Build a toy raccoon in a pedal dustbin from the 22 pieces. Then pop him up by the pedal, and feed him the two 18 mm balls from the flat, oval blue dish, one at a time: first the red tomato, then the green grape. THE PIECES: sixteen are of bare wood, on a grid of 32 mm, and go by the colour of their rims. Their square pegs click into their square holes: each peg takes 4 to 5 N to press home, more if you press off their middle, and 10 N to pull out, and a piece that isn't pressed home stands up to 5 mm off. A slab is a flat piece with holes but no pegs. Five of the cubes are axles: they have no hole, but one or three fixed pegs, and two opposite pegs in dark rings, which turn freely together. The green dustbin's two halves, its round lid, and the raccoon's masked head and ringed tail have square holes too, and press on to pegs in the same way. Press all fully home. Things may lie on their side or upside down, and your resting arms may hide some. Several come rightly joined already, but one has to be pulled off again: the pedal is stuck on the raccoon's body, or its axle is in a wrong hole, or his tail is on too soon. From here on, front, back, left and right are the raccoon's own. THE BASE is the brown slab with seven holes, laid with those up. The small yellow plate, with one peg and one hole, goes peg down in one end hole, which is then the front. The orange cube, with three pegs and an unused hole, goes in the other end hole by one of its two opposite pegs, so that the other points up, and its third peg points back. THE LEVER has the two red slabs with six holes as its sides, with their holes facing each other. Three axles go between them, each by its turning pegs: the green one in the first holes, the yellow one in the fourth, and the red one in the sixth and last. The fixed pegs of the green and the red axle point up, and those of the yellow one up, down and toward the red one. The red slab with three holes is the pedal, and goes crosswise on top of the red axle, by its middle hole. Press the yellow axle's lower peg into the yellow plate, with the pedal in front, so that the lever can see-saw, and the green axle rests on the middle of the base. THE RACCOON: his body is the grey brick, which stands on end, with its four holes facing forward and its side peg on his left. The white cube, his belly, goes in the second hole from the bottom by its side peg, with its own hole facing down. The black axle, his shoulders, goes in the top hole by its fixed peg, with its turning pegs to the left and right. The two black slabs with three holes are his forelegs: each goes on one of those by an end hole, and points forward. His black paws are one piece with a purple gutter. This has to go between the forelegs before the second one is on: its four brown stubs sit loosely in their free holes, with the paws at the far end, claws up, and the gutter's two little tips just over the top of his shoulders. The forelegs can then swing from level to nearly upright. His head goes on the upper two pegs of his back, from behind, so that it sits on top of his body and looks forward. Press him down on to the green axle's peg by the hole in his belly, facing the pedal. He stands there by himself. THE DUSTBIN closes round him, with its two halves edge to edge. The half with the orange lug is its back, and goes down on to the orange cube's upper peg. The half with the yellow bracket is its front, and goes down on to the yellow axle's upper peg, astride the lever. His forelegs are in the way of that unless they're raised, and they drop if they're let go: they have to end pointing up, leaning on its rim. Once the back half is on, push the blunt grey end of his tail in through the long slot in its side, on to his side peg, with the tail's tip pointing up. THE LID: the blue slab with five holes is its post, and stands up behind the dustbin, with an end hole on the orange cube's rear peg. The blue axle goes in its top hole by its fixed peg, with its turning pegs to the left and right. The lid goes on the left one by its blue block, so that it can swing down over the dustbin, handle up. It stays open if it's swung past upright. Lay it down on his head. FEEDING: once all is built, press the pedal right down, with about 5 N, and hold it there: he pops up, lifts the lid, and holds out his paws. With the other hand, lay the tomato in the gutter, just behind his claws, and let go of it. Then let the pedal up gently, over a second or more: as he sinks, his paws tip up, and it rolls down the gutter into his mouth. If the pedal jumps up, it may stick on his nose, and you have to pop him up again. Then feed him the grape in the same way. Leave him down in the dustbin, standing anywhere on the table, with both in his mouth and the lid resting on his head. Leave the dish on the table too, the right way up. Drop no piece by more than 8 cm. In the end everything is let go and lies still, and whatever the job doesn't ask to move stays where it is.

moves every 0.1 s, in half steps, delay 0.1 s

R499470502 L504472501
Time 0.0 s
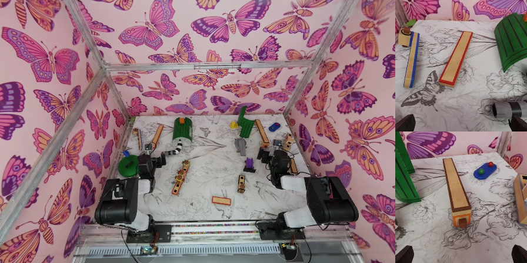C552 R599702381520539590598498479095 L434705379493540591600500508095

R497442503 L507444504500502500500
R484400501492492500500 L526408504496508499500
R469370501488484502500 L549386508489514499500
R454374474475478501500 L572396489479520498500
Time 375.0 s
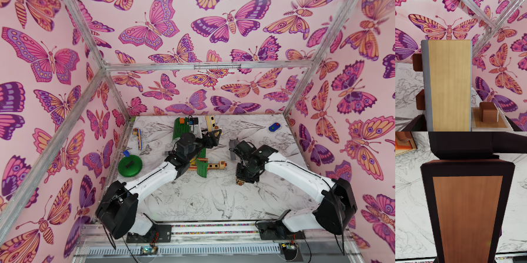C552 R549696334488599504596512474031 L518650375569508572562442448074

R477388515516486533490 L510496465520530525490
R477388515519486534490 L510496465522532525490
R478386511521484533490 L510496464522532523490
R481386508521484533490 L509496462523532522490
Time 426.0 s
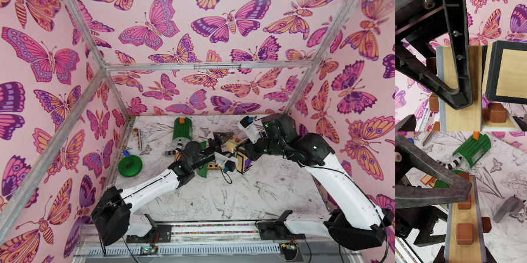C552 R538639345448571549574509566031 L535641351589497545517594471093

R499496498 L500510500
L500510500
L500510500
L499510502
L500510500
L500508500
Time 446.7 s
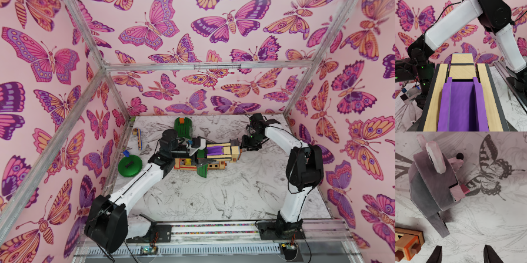C552 R563705382473595514596528496041 L516647342600506498497521402066

R477480520560488540500
R477478515562486538500
R480474510562486533500
R481470506562484531500
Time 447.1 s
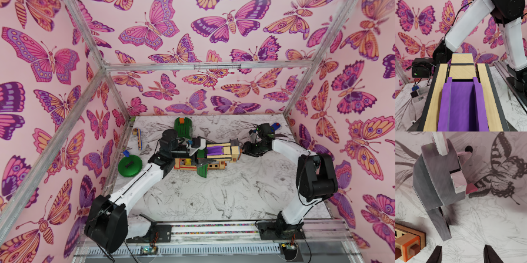C552 R562709378459587527591542502041 L516647342600506498497521402066

R482464503561484527500
R484462501558484526500
R482464501555486521500
R478466503551486518500
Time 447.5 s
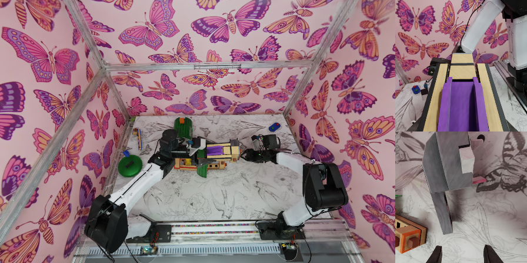C552 R562712373447574541584553514041 L516647342600506498497521402066

R472468513544486514500
R472470519539488511500
R472470523534490508500
R474480516528492508500
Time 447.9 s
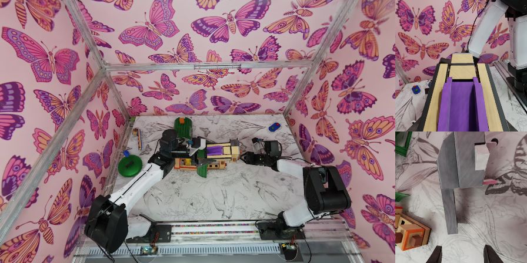C552 R560711373442565548581555523041 L516647342600506498497521402066

R476486510521492506500
R473494506516492505500
R475496506514492504500
R475498506512494505500
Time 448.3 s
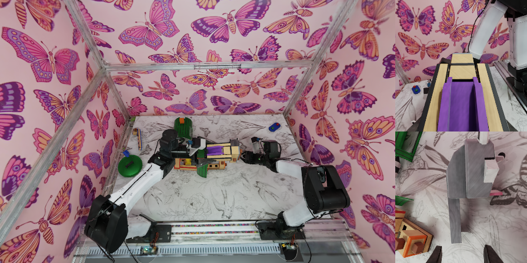C552 R558711375440562551580554528041 L516647342600506498497521402066

R480498504512494505500
R484494503511496503500
R487492500509496503500
R487492500509496503500
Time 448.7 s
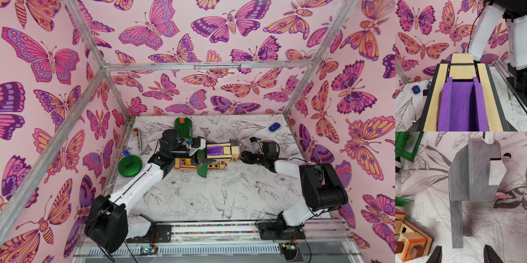C552 R557712375440561551579554528041 L516647342600506498497521402066

R487492500509496503500
R487492500511494503500
R489492499509494503500
R489492499509494501500
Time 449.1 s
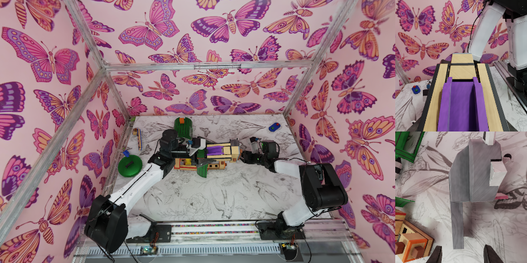C552 R557711376440561552579555528041 L516647342600506498497521402066

R489492497509494501500
R489494497509494501500
R489494497509494501500
R489494497509494501500
R489494497509494501500
R489494497509494501500
R489492499509496501500
R492492500507496502500
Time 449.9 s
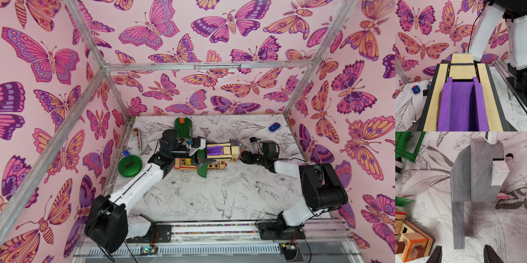C552 R556712375439560552579554529041 L516647342600506498497521402066

R494492502507498502500
R497492503
R498494501
R498494501
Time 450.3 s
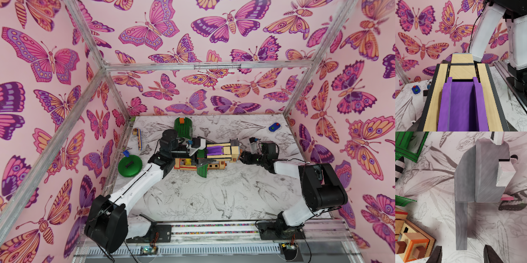C552 R556711375438559552578554531041 L516647342600506498497521402066

R498494501
R498494501
R498494501
R498494501
R498494501
R498496501
R498496501
